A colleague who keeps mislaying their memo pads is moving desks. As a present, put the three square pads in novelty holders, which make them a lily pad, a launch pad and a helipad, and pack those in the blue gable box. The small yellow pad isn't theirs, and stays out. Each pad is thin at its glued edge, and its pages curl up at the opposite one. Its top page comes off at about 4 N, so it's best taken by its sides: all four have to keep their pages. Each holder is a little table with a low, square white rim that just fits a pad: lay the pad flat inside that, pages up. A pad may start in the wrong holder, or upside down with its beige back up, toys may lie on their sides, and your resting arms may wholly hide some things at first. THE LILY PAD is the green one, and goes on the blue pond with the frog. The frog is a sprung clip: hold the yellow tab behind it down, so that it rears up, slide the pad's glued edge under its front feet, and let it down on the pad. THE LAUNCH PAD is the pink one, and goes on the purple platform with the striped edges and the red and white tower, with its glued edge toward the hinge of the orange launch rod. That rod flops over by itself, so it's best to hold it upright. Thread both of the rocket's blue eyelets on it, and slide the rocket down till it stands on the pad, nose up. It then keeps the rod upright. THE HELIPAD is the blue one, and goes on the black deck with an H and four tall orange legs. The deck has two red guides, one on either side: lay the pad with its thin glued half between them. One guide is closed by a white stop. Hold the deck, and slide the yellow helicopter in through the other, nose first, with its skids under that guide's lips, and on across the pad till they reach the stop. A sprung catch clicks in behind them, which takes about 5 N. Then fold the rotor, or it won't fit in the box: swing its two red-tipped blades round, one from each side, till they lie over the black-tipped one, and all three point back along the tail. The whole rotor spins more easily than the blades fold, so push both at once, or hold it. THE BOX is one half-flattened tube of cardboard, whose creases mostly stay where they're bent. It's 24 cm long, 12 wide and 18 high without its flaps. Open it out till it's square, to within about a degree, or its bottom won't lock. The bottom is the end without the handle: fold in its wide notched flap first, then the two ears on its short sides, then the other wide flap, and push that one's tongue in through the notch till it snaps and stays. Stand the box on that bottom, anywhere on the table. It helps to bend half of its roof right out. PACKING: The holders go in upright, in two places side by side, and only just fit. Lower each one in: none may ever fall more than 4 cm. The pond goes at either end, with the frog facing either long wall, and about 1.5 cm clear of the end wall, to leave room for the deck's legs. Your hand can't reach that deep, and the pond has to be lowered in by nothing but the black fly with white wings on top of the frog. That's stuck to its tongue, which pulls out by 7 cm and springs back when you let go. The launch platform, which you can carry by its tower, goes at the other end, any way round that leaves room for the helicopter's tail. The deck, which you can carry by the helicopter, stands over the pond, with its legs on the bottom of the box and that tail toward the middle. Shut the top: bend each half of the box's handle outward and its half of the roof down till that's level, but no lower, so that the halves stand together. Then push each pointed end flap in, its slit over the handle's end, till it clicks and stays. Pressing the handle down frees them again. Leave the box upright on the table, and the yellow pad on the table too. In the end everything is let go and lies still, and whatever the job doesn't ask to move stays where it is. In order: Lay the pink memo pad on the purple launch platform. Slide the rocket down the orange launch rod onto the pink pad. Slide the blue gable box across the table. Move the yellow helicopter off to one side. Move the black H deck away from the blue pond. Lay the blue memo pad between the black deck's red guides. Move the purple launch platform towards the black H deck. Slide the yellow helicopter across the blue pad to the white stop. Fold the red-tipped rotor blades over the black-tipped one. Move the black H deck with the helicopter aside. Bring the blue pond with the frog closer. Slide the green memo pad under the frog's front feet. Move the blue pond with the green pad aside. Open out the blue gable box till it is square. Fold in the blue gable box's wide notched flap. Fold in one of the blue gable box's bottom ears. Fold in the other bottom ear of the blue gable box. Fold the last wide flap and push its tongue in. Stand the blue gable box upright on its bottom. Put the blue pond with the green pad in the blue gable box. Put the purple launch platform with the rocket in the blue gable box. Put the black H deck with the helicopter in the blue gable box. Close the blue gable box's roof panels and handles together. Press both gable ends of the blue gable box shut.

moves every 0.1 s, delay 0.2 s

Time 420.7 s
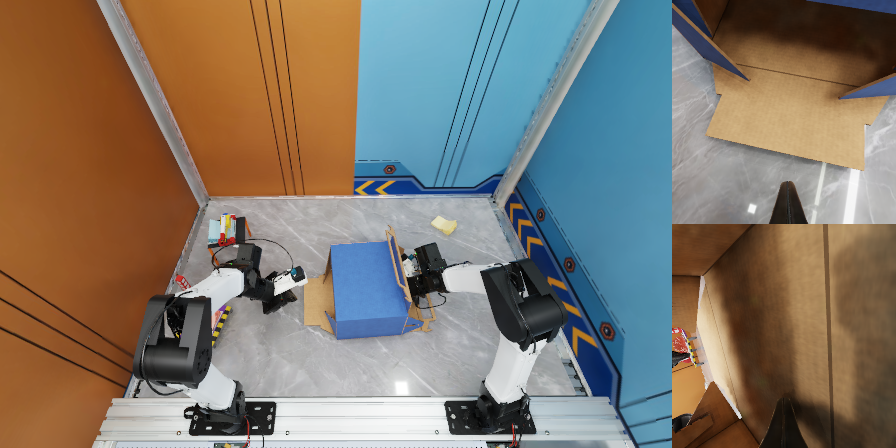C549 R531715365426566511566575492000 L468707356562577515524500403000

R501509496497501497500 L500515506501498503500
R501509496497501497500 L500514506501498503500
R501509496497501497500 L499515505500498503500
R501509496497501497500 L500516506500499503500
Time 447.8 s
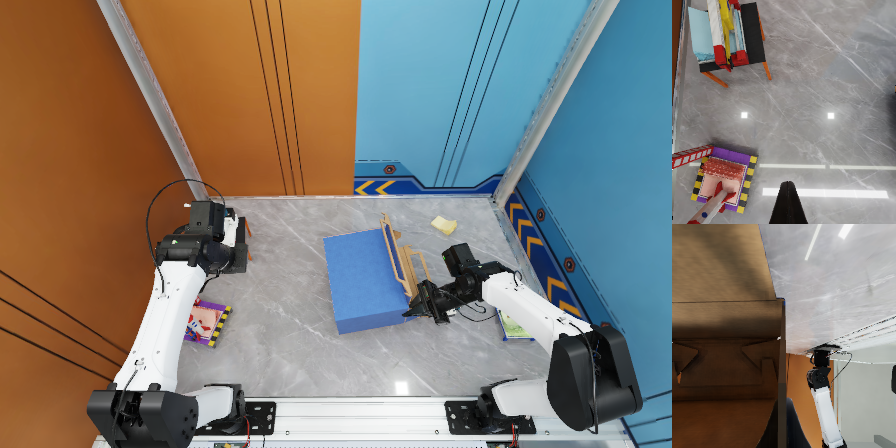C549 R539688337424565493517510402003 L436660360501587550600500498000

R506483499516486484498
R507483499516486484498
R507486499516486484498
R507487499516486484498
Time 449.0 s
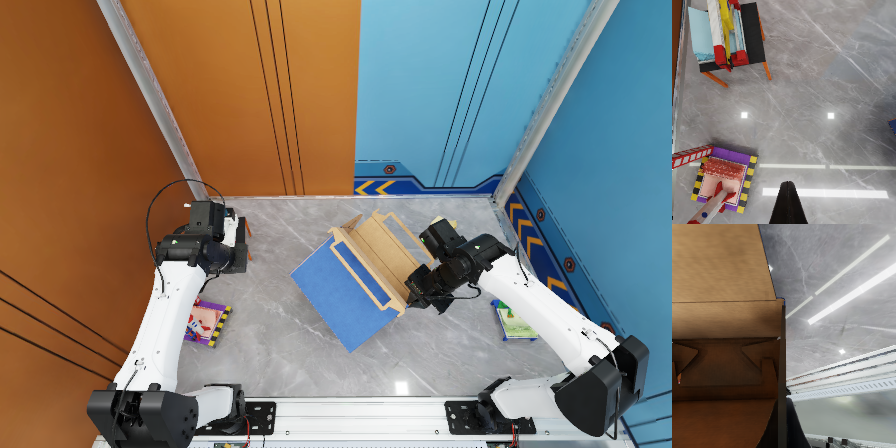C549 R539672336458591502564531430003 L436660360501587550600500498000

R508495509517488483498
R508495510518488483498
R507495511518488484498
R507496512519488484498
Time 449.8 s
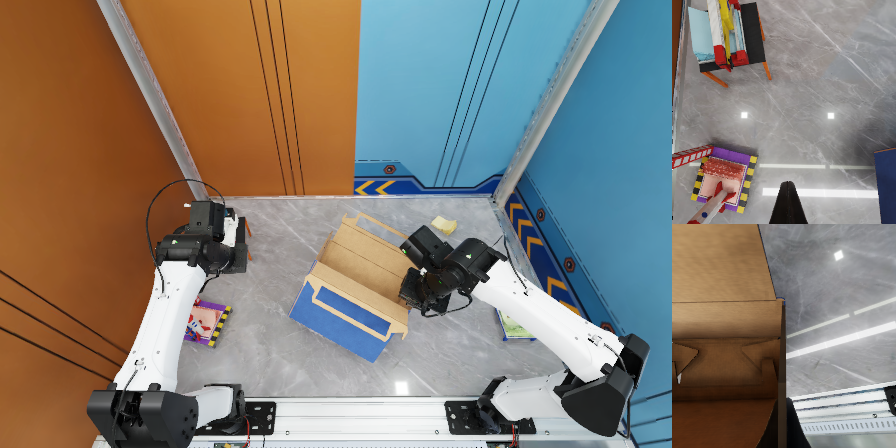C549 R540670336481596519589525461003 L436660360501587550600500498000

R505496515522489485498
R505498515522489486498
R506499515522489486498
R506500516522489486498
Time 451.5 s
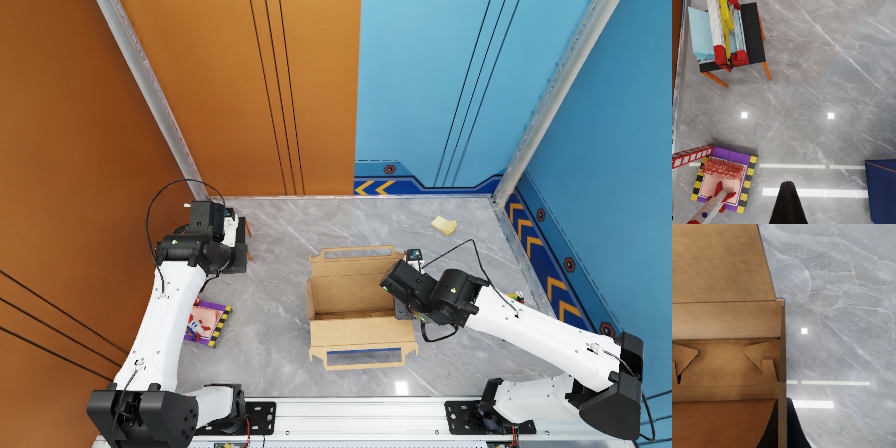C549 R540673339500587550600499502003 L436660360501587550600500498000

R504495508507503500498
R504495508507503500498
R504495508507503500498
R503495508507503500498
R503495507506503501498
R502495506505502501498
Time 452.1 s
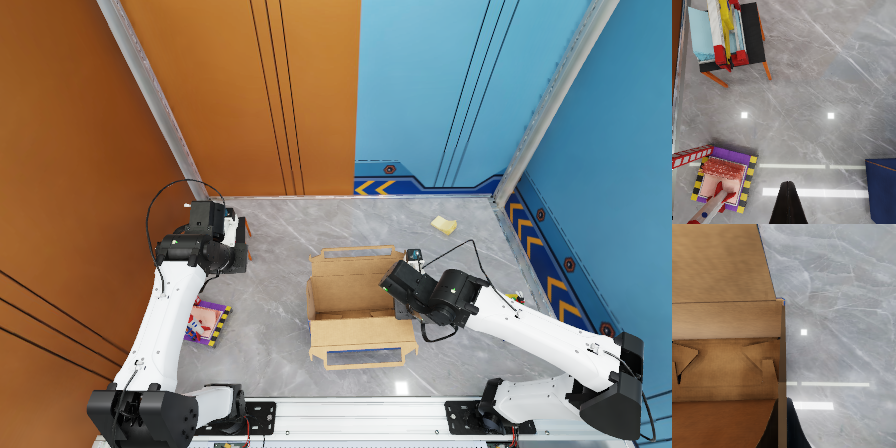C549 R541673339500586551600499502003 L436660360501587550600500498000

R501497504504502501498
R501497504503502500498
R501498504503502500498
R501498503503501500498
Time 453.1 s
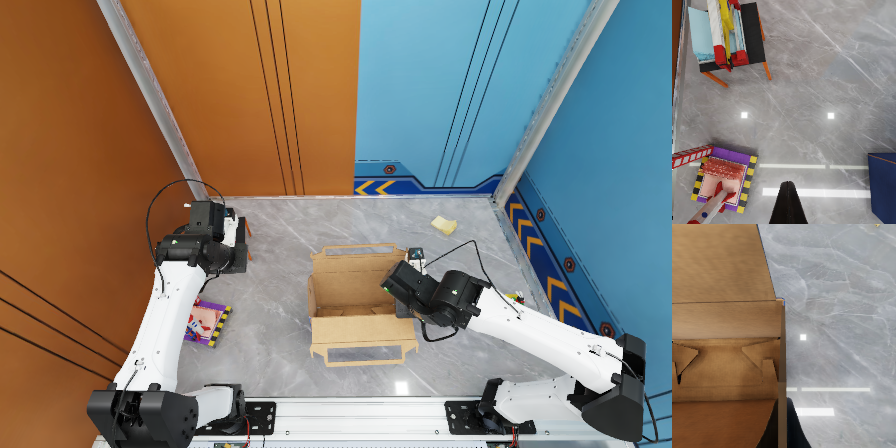C549 R541672340501584554600499501003 L436660360501587550600500498000

R500498502
R500499502
R500499502
R501499502
R501498502
R501498502
R500501503499502501498 L509489498503503500500
R499505505497503501498 L519477496507506499500
R499505504496503501498 L519476496507506499500
R497507504496503501498 L527473494507505499500
R496507503496502501498 L531476493506504499500
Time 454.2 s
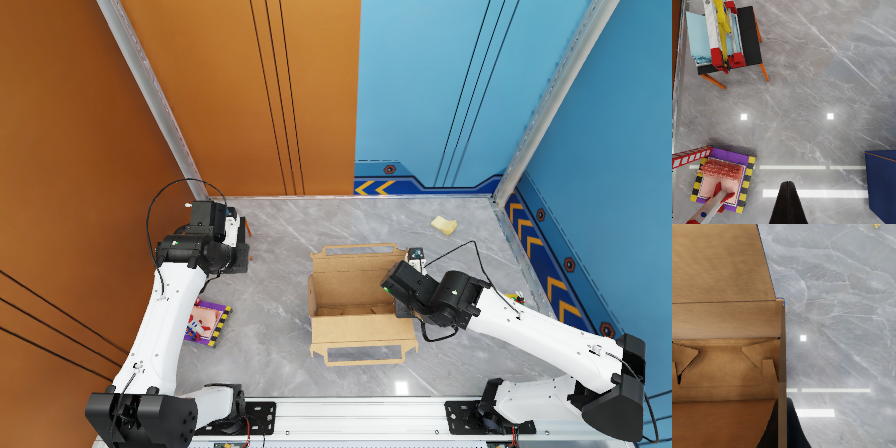C549 R541672341501584554600499500003 L439658359502585552600500495000

R496507502497502501498 L530481493504503499500
R497508502497502501498 L530483492503501499500
R498509501497501501498 L532484491503499499500
R498509501497501501498 L529486492503499499500
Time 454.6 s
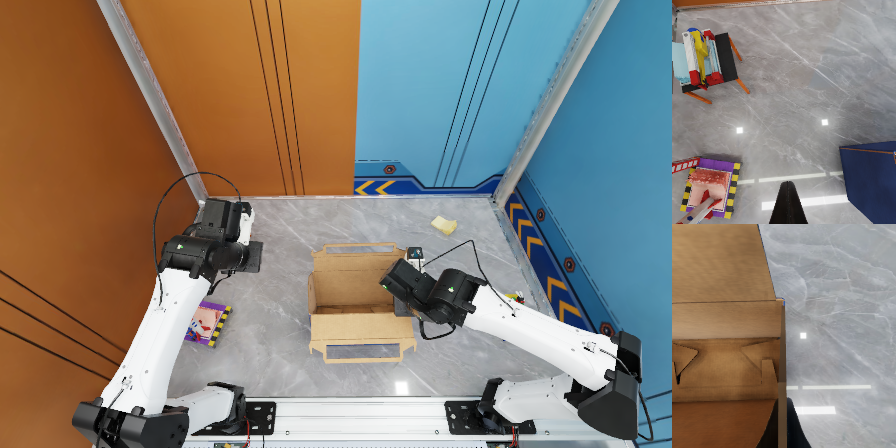C549 R541673341501585553600499499003 L449651357507582557599500488000

R498509500497501500498 L530489492503498499500
R499509500497501500498 L531491493503497500500
R499509499497501500498 L528493495503498500500
R499509499497501500498 L531495496503498500500
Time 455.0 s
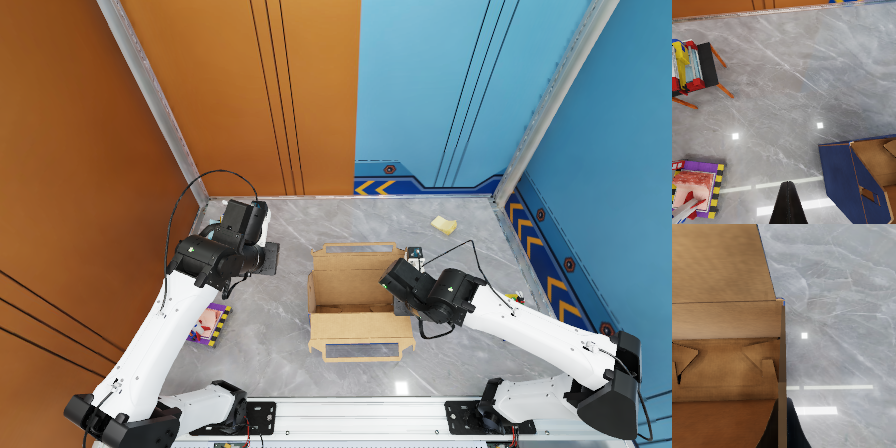C549 R541674342501585553600500499003 L460647354511580559599499484000

R499509499497501500498 L532497496503497500500
R499509499497501500498 L530497497503497500500
R499509499497501500498 L532499497503497500500
R500508499497501499498 L533501497504497500500
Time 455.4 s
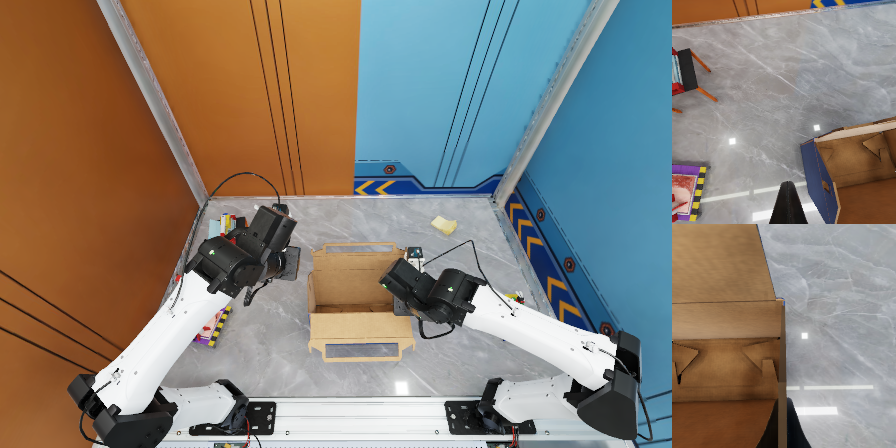C549 R541674342501585553600500499003 L472646351513578561598499480000

R500508498497501499498 L531500498504497500500
R500508498497501499498 L534503499505498500500
R500508498497501499498 L536503501506498499500
R500508498497500499498 L533503501506498498500
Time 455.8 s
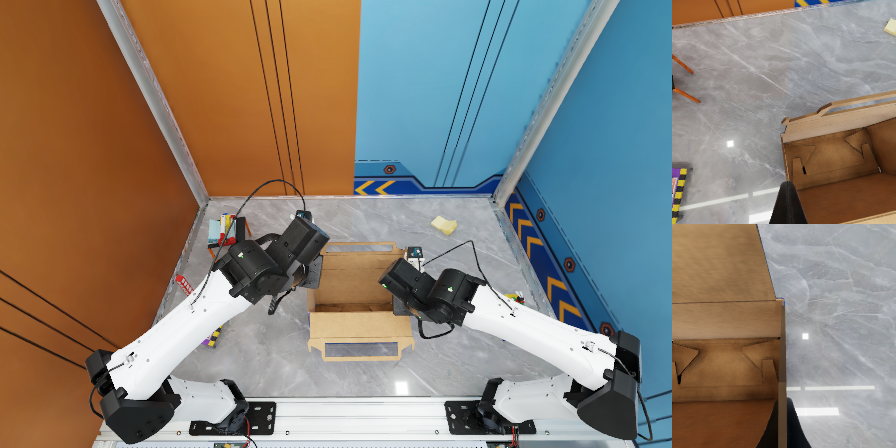C549 R540674342500585553600501498003 L483647348514578562598500479000

R500508498497500499498 L534508503506499498500
R500508498497500499498 L535513504507499498500
R500508498496500499498 L532515504507500499500
R500508498496500499498 L530526508507501500500
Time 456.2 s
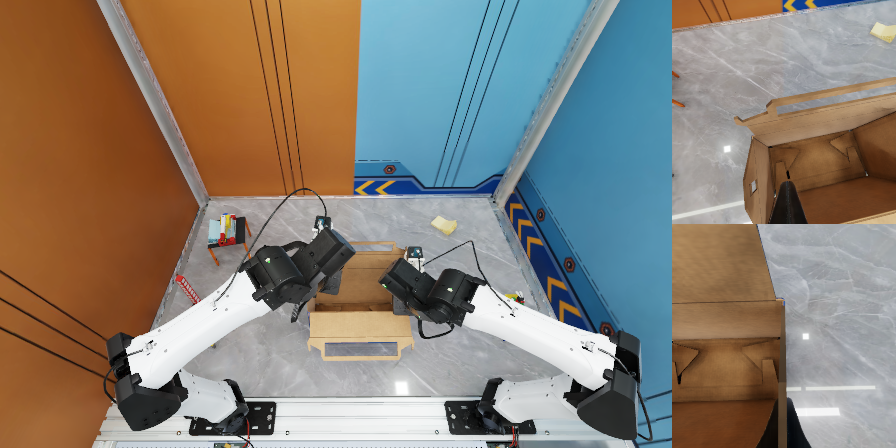C549 R540674342500585553600501498003 L493649347516575564597499477000

R500508497496500499498 L527531513508501499500
R500508497496500498498 L522528513508501499500
R500508497496500498498 L518520519507502499500
R500508497496500498498 L515512525508503498500
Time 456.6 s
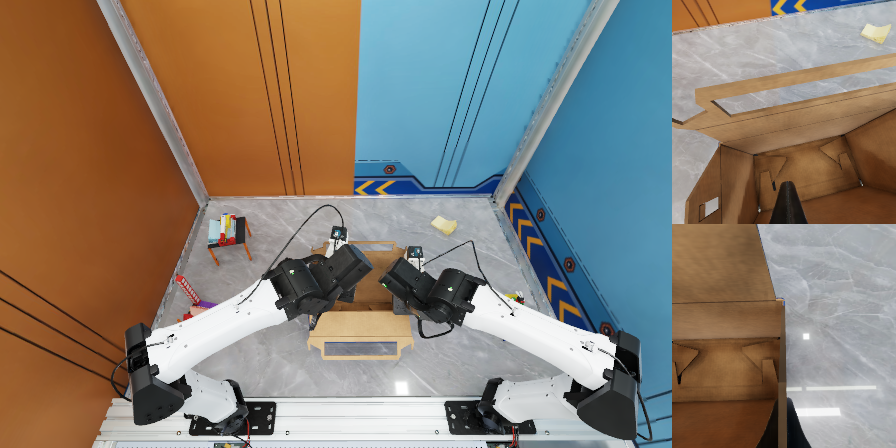C549 R540674342500585553600501498003 L501657348517572567597500475000

R500508497496500498498 L511503528507503499500
R501508497496500498498 L508499528504502500500
R501508497496500498498 L508498526502503501500
R501507496497500498498 L509498525502503501500
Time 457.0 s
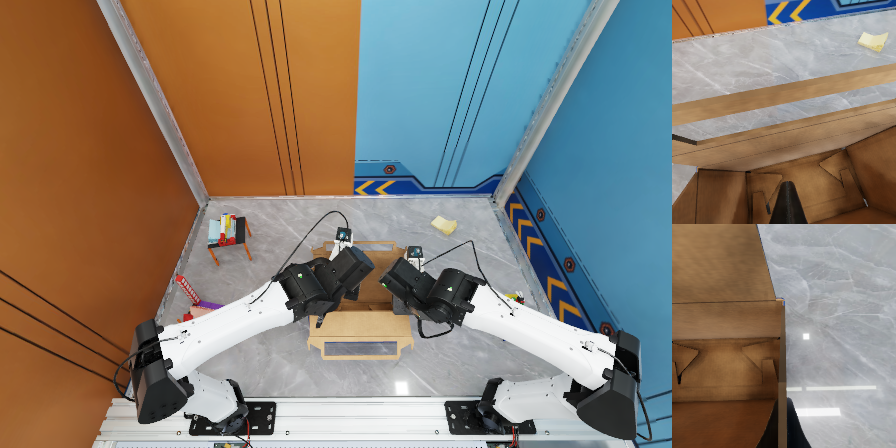C549 R540674342500584553600501498003 L503661354519568571597500474000

R502507496497500498498 L509498518502503500500
R502507496497500498498 L509500516502503499500
R502507496497499498498 L509501515501503499500
R502507496497499498498 L508502517
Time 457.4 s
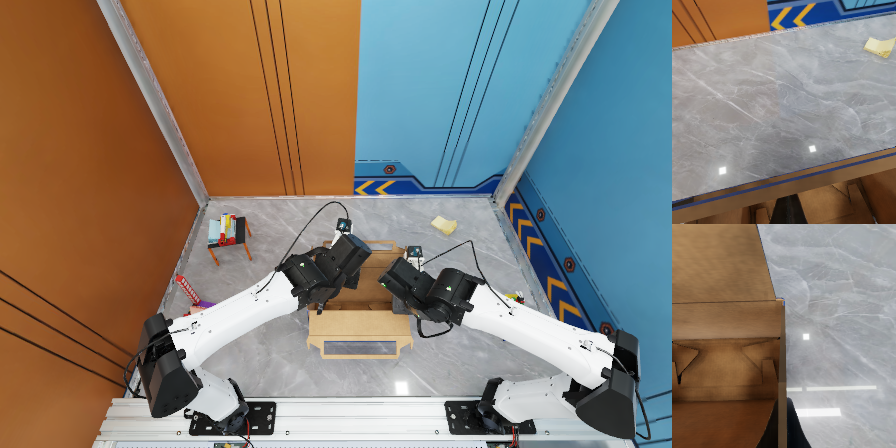C549 R540674343500584554600501497003 L503661360518568571597501474000

R502507496497499498498 L508502513
R502507496497499498498 L508502511
R502507496497499498498 L508502511
R502507496497499498498 L508503512
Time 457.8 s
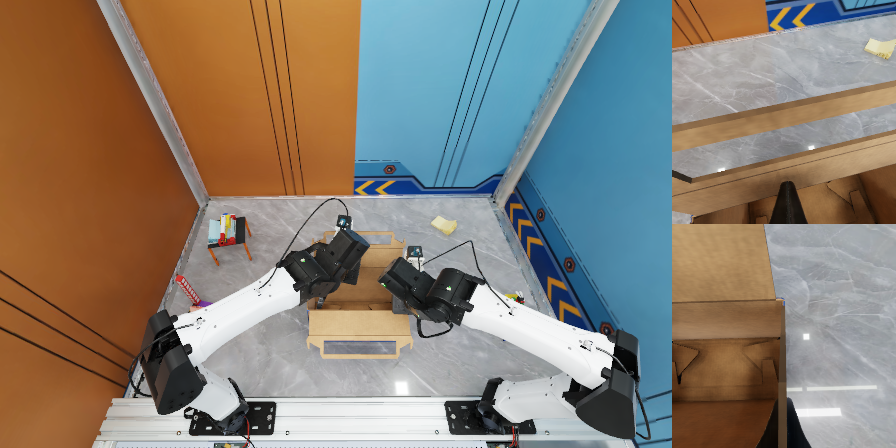C549 R540674343500584554600501497003 L503663363519568571596501473000

R502507496497499498498 L508505513
R502507496497499498498 L507505513
R502507496497499498498 L507504511
R502507496497499498498 L507503508
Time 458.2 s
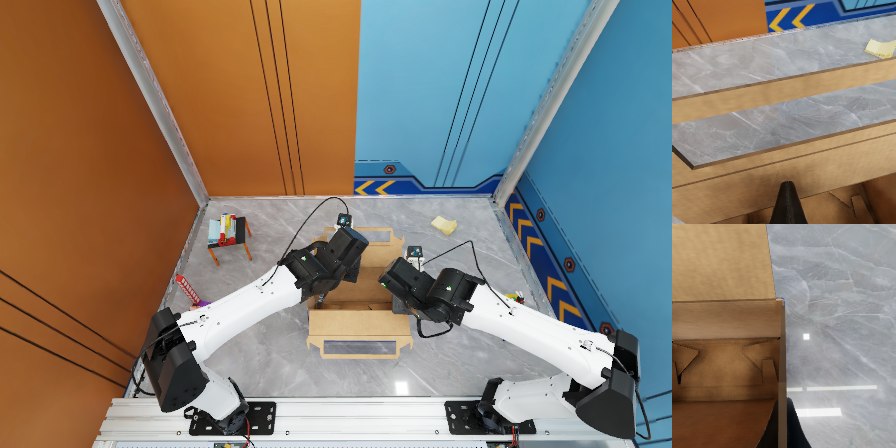C549 R540674343500584554600501497003 L504663365519568571596500473000

R502507496497499498498 L507503506
R502507496497499498498 L506503505
R502507496497499498498 L506503505
R502507496497499498498 L505503504
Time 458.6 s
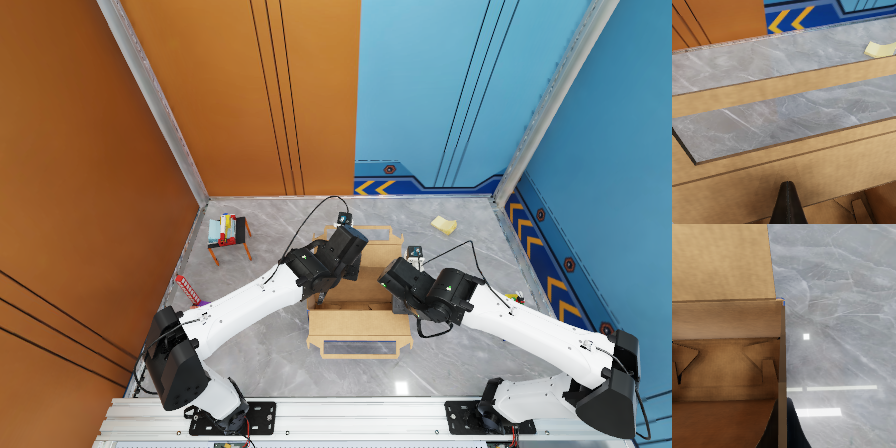C549 R540674343500584554600501497003 L504663366520568571596500473000

R502507496497499498498 L505504504
R502507496497499498498 L505504504
R502507496497499498498 L505504504
R502507496497499498498 L505504504
R502507496497499498498 L505504504
R502507496497499498498 L504503504
R502507496497499498498 L503502503
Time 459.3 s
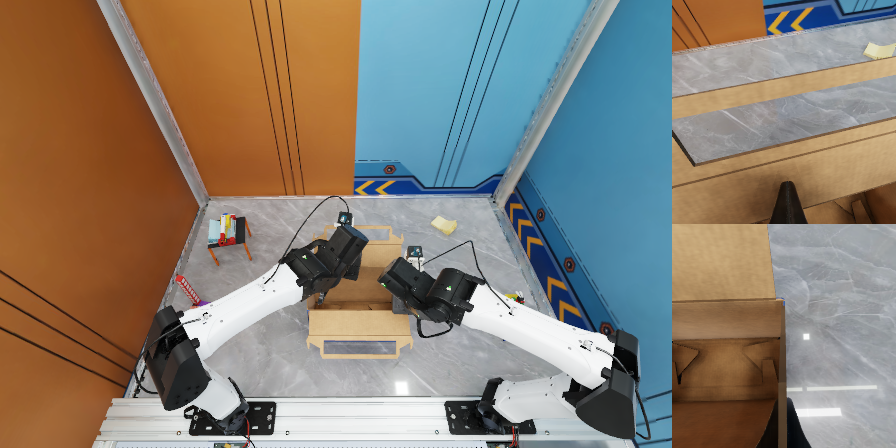C549 R540674343500584554600501497003 L504664367520567571596500473000

R502507496497499498498 L502501501
R502507496497499498498
R502507496497499498498
R502507496497499498498
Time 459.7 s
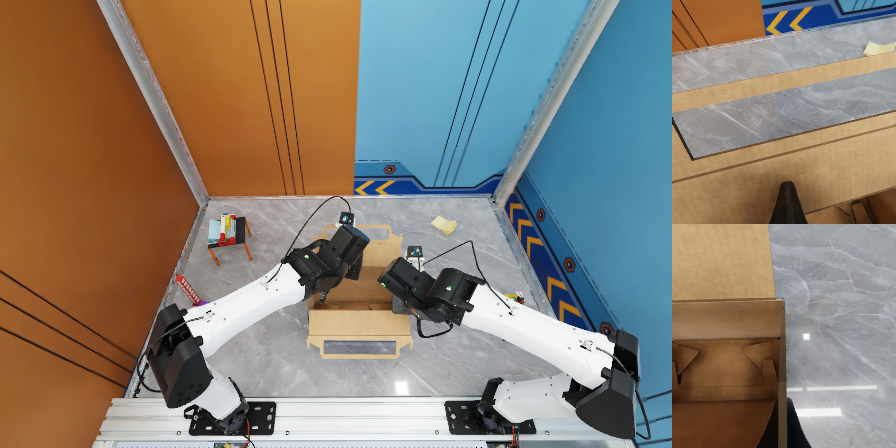C549 R540674343500584554600501497003 L505664367520567571596501472000

R502503496497499498498 L501488493
R502500496497499498498 L501475486
R502500496497499498532 L499463481500497500514
R502500496497499498532 L495458478501493501506
R503498497498499498522 L483467482500485502506
R504491500 L472479488499477504500
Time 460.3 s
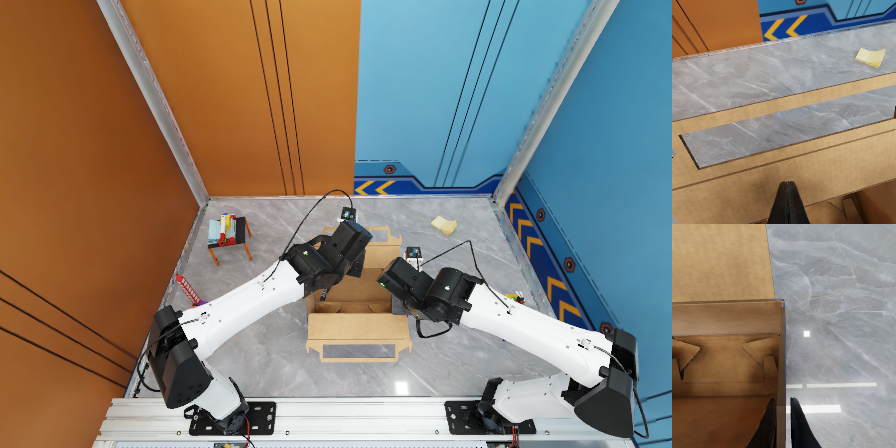C549 R540675342500586551600501498022 L507657365522566572596499472005

R504489502503500500500 L457493493498472505508
R504488503504501500500 L448500494498470505506
R504480498504501500500 L441503492499472505509
R504472494504500500500 L439499492501473504506
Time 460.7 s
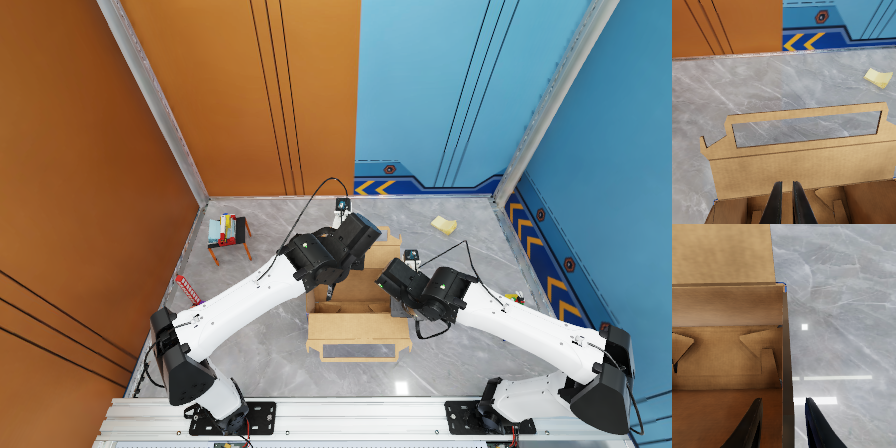C549 R540677341501588547600500498033 L502648363510566575599498489010

R503468493505500500500 L445496493502477503500
R502462492506500501500 L442496492502479503505
R503461489506501501500 L440498491502480503505
R505463491506501500500 L444500491502482503500
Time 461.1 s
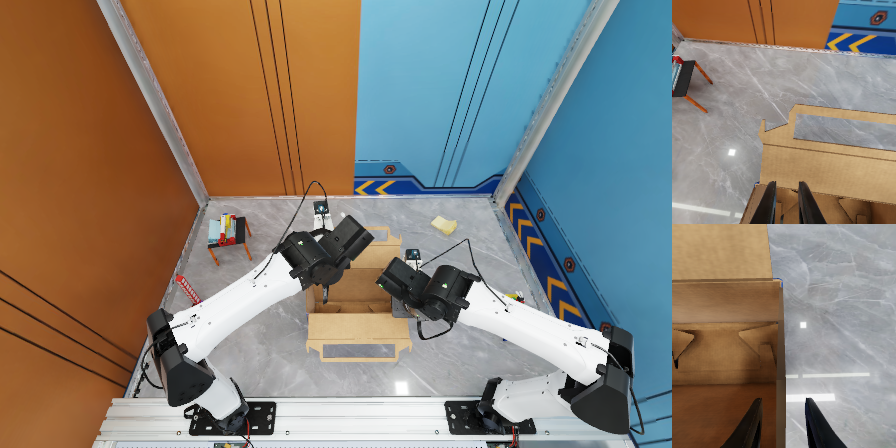C549 R540674339502589546600499498033 L490649362491566574599501511018

R507462491506502500500 L445500491502483503505
R509462491506502499500 L445501490502483504505
R509464492506502499500 L449502491502485504500
R516465489502503500500 L448502490501485504505
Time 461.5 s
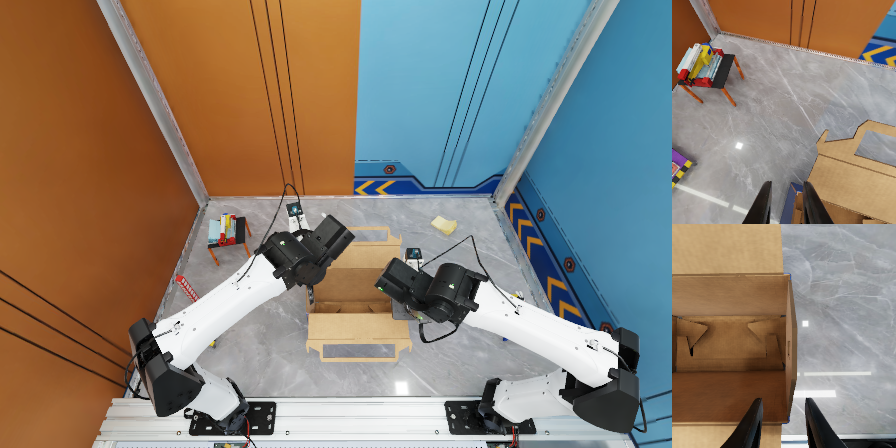C549 R538667335500589546600500499033 L476650362479566572596500527024

R523466486498504500500 L447502490501484504505
R524468486496504501500 L450502490501485504500
R532477482495502503506 L452502490501486504500
R541486480496502504506 L453503489501487504500
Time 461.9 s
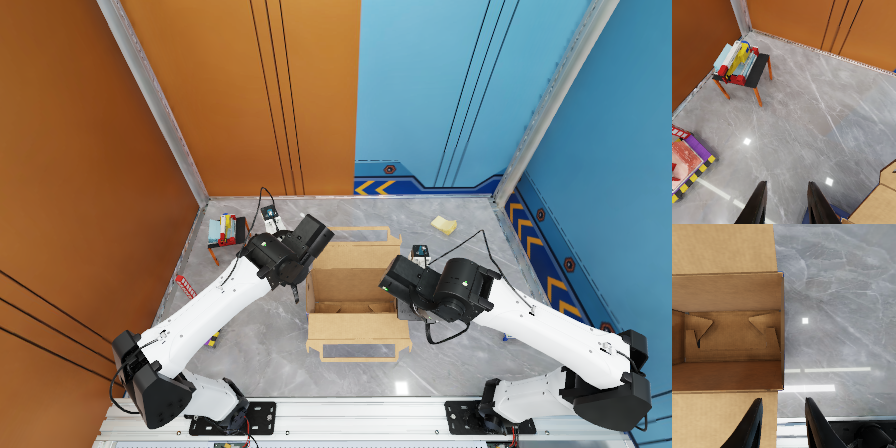C549 R540660331500590544600501497033 L462652362468565569591501541030

R549490476496501505500 L452503489501487504500
R537490480499499504500 L465501491502490503500
R536494484501498504500 L466500492502491503508
R537499487502497504500 L464501493502490504508
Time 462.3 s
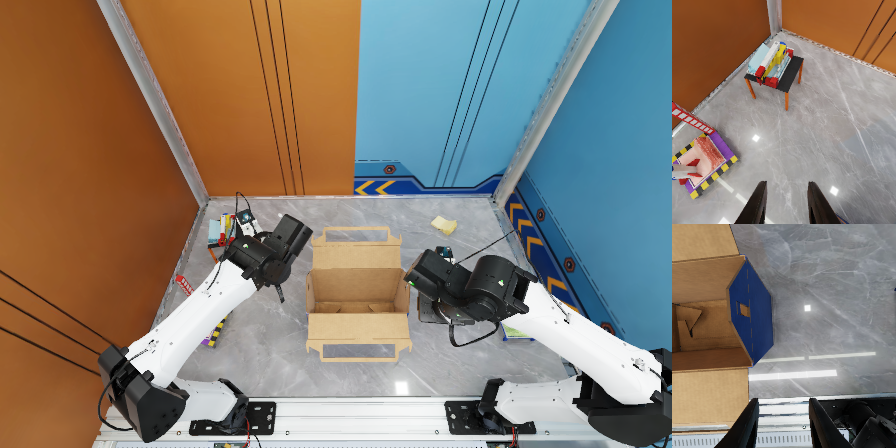C549 R551658326498593537600505492038 L449654360459565564585502553030

R544502488502497504500 L456503492501488504505
R531495491504496504500 L468501492501491504500
R529495493506494504500 L469501492501492504500
R532500496506493503500 L467503492501491504500
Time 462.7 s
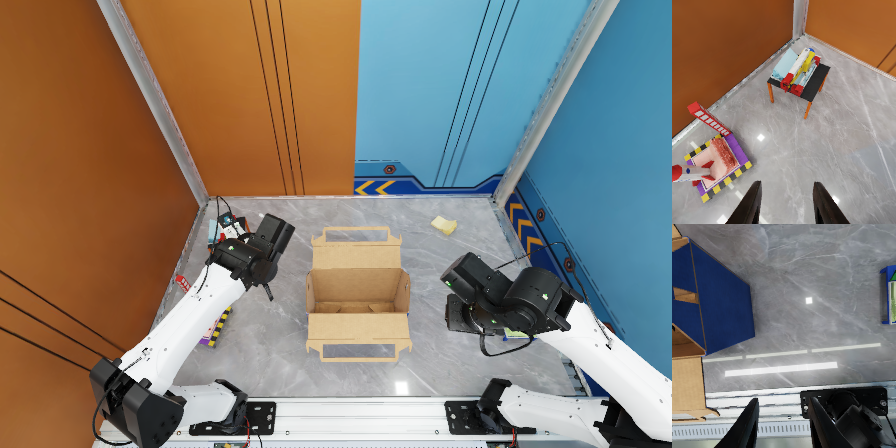C549 R563660321495594534599510488038 L439655360452564560578501562037

R541505497507495504500 L459505491501488504500
R527498497508492503500 L469502491501491503500
R522497499510487503505 L471502492501491503500
R523499503511485501505 L468503492501490503500
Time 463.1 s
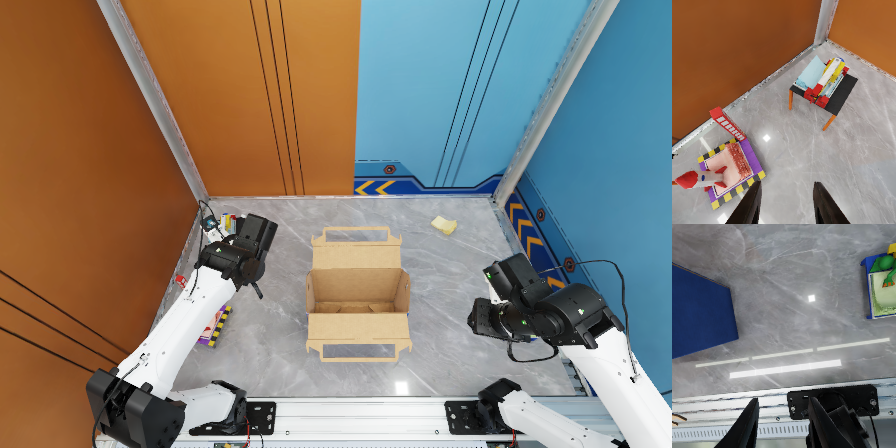C549 R576663320493593535597514482038 L429657359445563555571501570037

R535504506511489501500 L460506491500487503500
R520498504512485499500 L471504491500491503500
R516497508514480498500 L474504492500491503500
R517499512515479497500 L472506492501489503500
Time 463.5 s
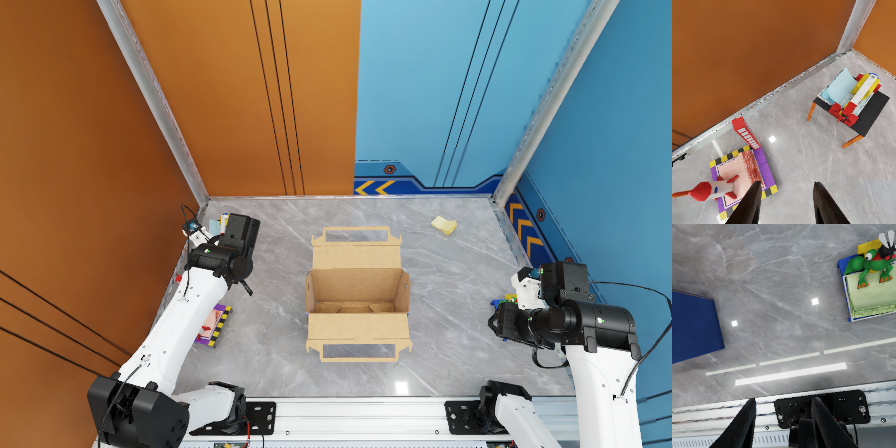C549 R588666320490592539595520477042 L419659359439563548562501578037

R531504515515486497500 L465508492500486503500
R520500513513486496500 L473507492500489503500
R519499517515485494500 L478508494499489503500
R521498520517487493500 L479509493499487503500
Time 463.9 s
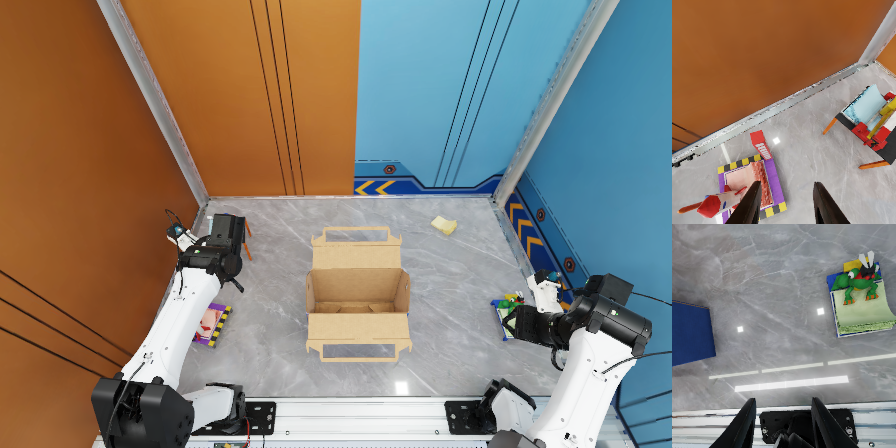C549 R597669322485588544595525483042 L410660358433562542553500585037

R531502522517492493500 L475512492499483503500
R523498518514493492500 L480508492500486503500
R523499523515493491500 L486505492501487503500
R526500526517494489500 L489503492502488503500
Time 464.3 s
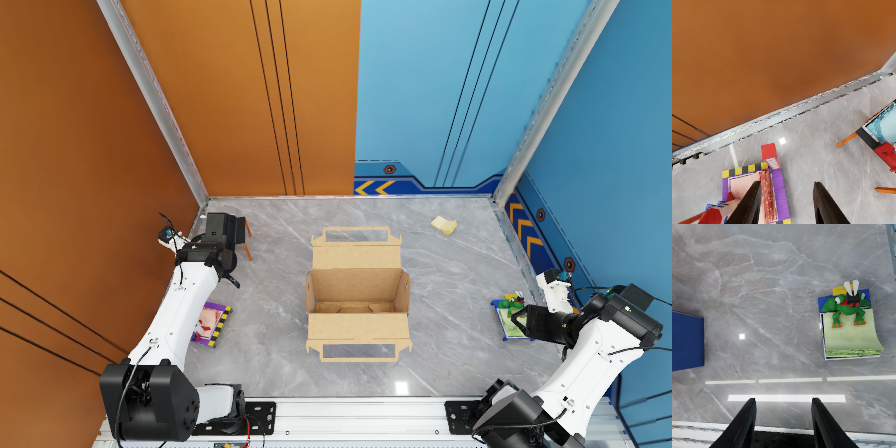C549 R605673327482584552596526492042 L404664358429562533543501590037

R530501529518496489500 L489504491501486503500
R525498524515497490500 L491502491500488503500
R523495524516497488500 L492499490500490503500
R520494523516498487500 L493496490500492504500
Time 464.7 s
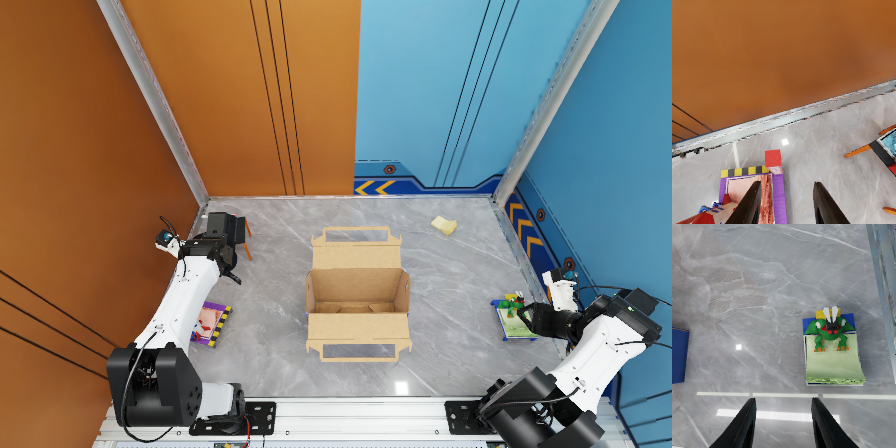C549 R612678333483578560597524496042 L401667358426562527534500594037

R519496521515499487500 L493495490500493504500
R518494520514499488500 L494495490499494504500
R516491518513499489500 L494495491499494503500
R513490516513500488500 L495494491498495503500
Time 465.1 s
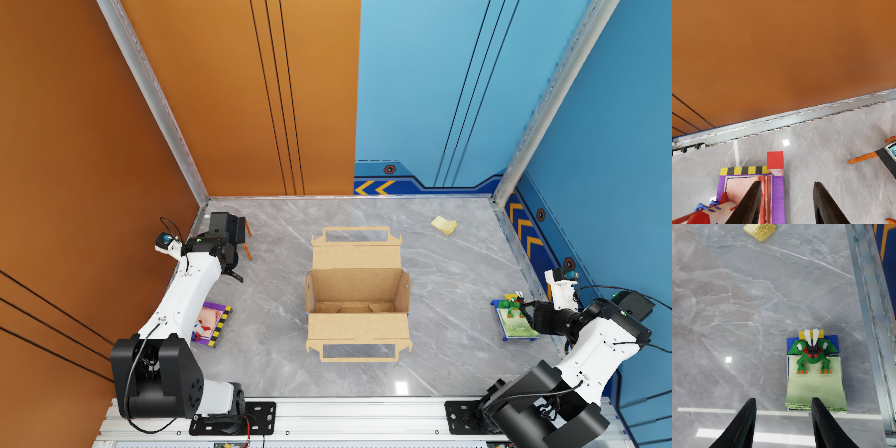C549 R617681338487573567598518499042 L401668358425561524529499596037

R510491513512500488500 L495494491498496503500
R509491511512500488500 L496494490498497504500
R509488511512500487500 L496494490498497504500
R509487511512500488500 L496494490498497504500
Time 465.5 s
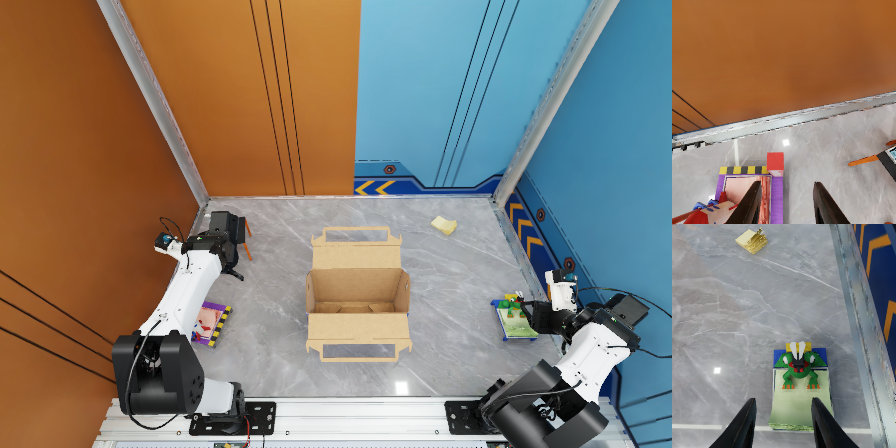C549 R620684341492568573599512499042 L400668358424561523527498596037

R508487511511500488500 L496495490498497503500
R507485509509500490500 L496495490497497503500
R505483508507500491500 L496495490497498503500
R504482506506499493500 L496495491497498503500
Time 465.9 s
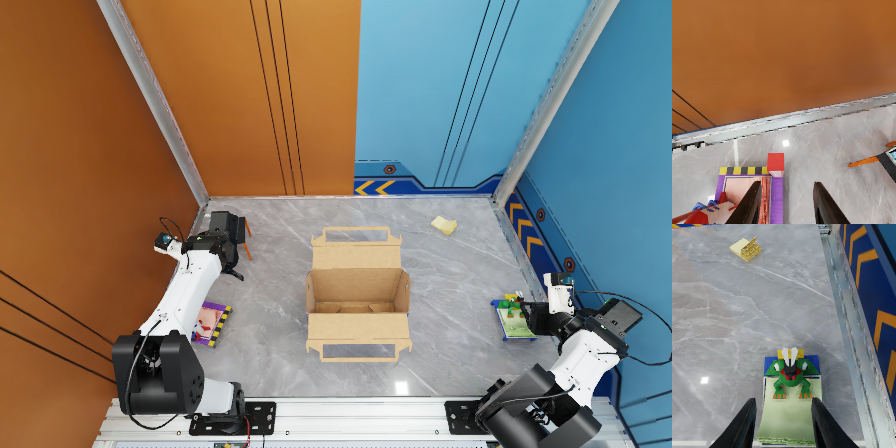C549 R621686342497564577600507498042 L400668358424561522527498596037

R502484505505499494500 L496495491498498503500
R502485504504499494500 L496495491498498503500
R502486504504499494500 L497495491498498503500
R501486504504499494500 L497495491498498503500
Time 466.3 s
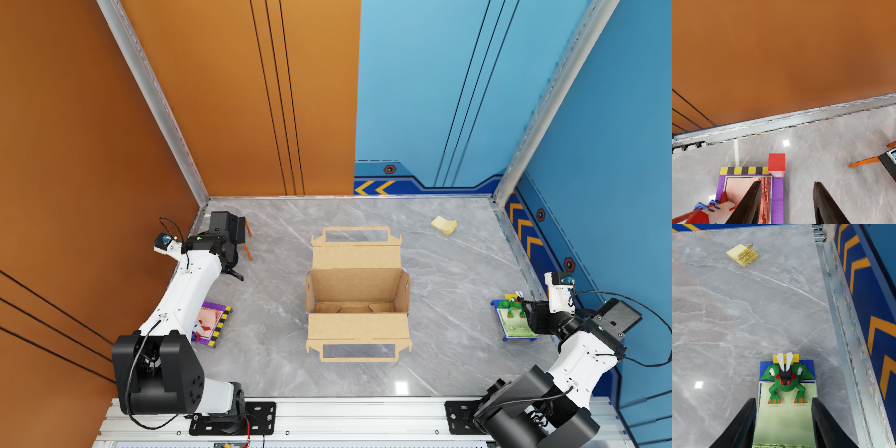C549 R622685343499562578600505497042 L400668358424561522526498596038

R501486504504499495500 L497495491498498503500
R501486503504499495500 L497495491498498503500
R501486503504499495500 L497495491498498503500
R501486503504499495500 L497495492498498503500
R501486503504499495500 L498495494499498503500
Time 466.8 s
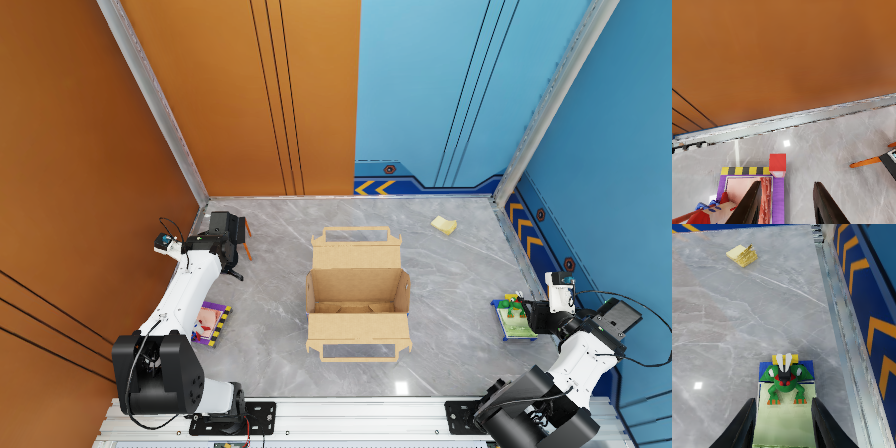C549 R622685343499562578600504497042 L400668358424561521526499597038

R500486503504499495500 L498496496
R500486504504499495500 L499496498
R501487503503499495500 L500497498
R501490503503499496500 L500497499
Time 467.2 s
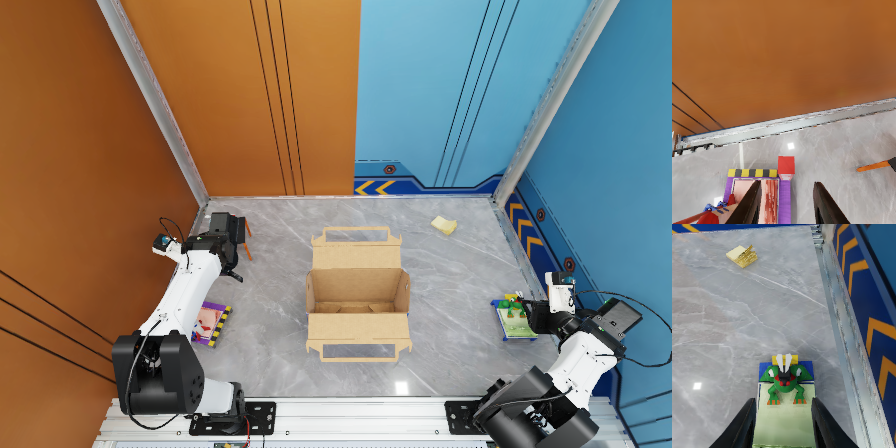C549 R622685343500562579600504497042 L399668356422559519525501597038

R501490503503499496500 L500497499
R501490503503498496500 L500497499
R500490503502498496500 L500497499
R500491503502499496500 L500497499
R501491503502499497500 L500497499
R501491502502499496500 L500498499
R501491502502499496500 L500498499
R501491502502499496500 L500498500
R501491502502499496500 L500498500
R501491502502499496500 L501498500
R501491502502499497500 L501498500
R501492502502499497500 L500498499
R502494502 L500498499
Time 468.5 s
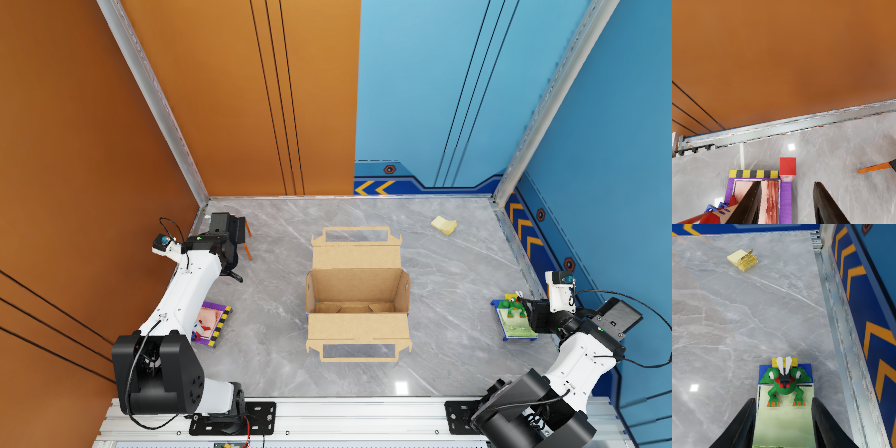C549 R622684344501561579600502498042 L399668356422559519524501597038

R502494502 L500498500
R501494502 L500498500
R501494502 L500498500
R501494502 L500498500
R501494502 L500498500
R501494502 L500498500
R502495502 L500498500
R502495502 L500498500
R502495502 L500498500
R502495502
R501495502
R501495502
R501496502
R501497501
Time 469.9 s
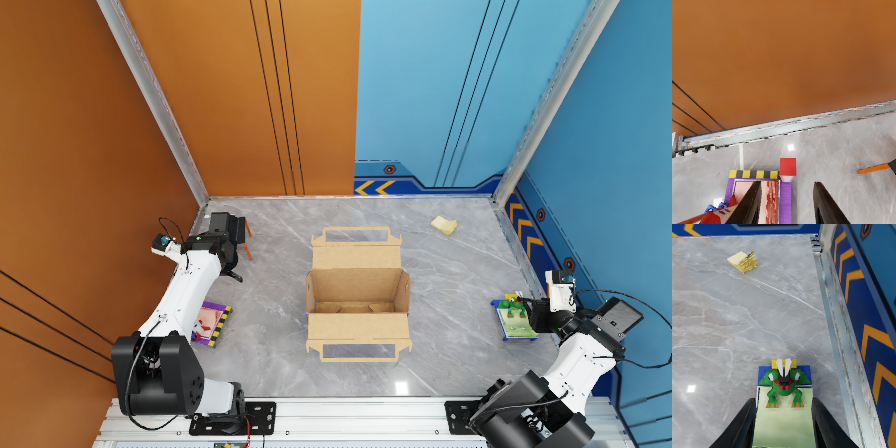C549 R622683344501560580600501498043 L399667356421559519524501597038

R501497501
R501497501
R501503504
R501508507
R500513509
R500521508
R501524506498501502500
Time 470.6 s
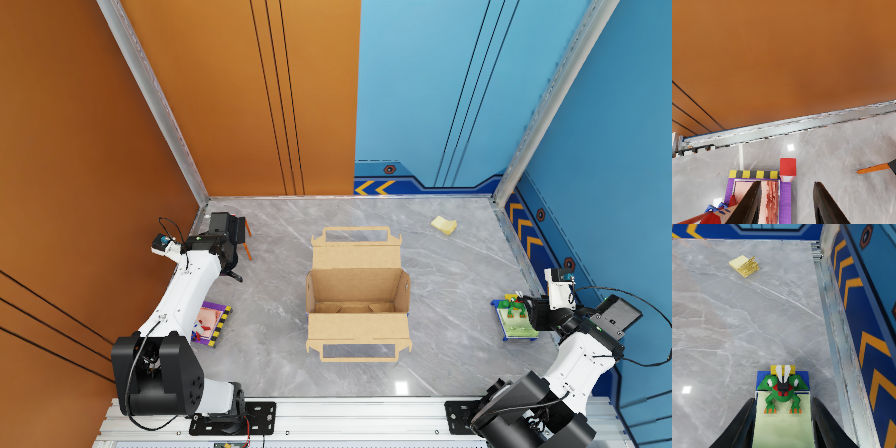C549 R622682346501558581600498500043 L399667356421559519524501597038

R504522506498502501500
R505520505498503501500
R504519504498503500500
R504516502498503501500
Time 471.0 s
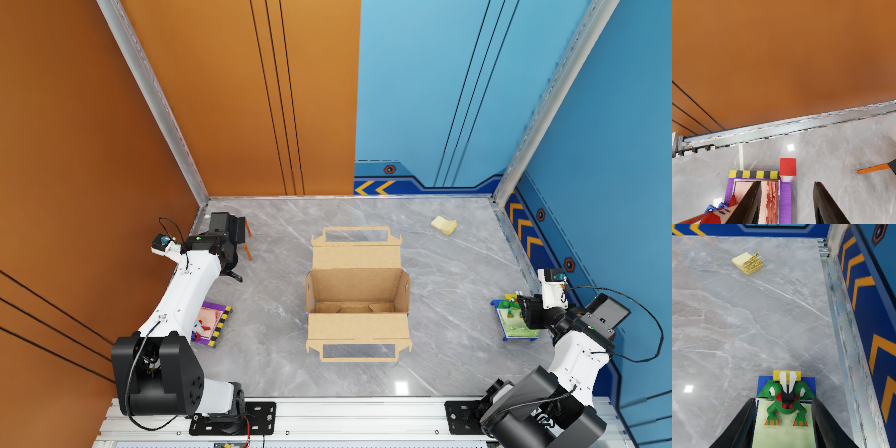C549 R622687348498558581600499502043 L399667356421559519524501597038

R504516501498504501500
R503516501498504501500
R502516500497503501500
R502516500497503501500
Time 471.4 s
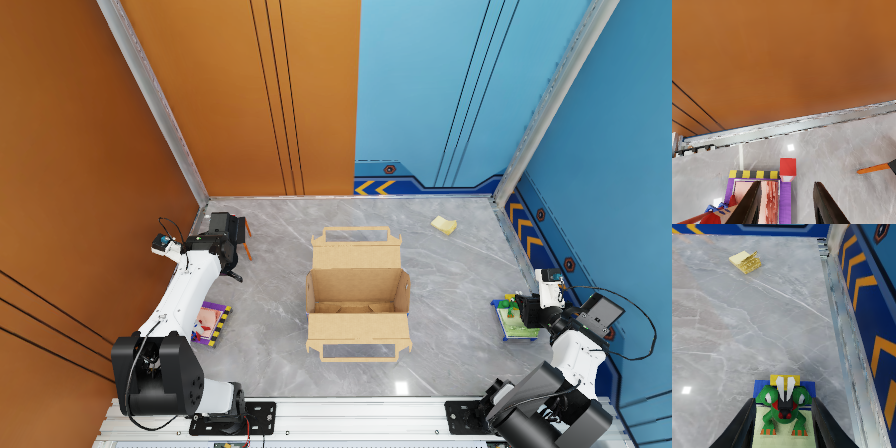C549 R622689350499557582600499502043 L399667356421559519524501597038

R503516500497503501500
R502515499497503501500
R502513498497503502500
R502511497497503502500
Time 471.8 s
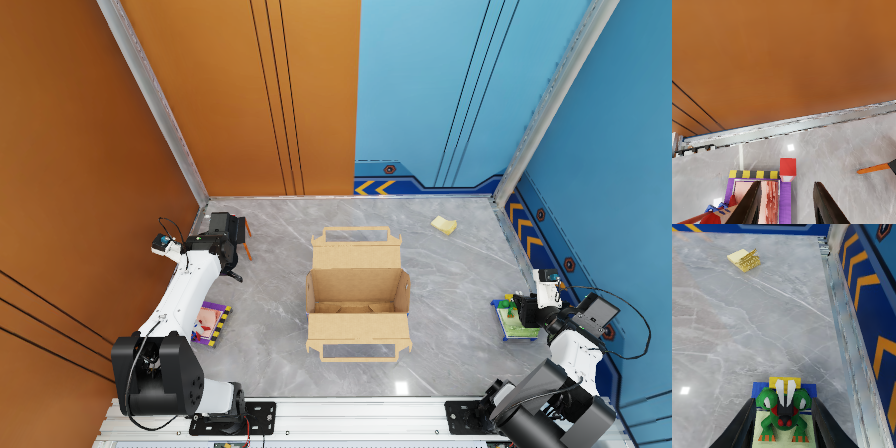C549 R622691351499557582600498502043 L399667356421559519524501597038

R501511497497503502500
R501510496497503502500
R501510496497503502500
R501511496497503502500
